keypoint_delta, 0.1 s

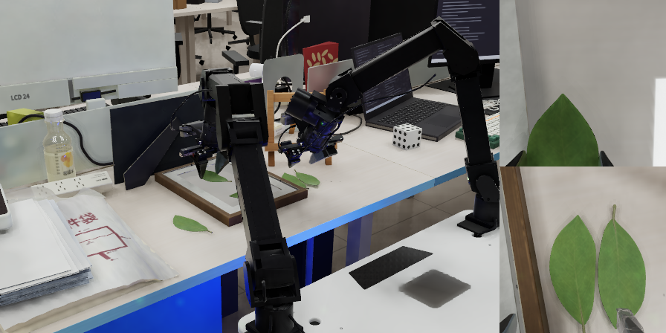R 123 556 1353, -25 82 52, 90 -1 45, 58. L -98 571 1329, -15 97 21, 81 0 59, 42. Camera 627, 0 39 92, 100 0 0

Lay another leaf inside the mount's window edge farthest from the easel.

R500501502505502502497502497 L500500500496501496505501503
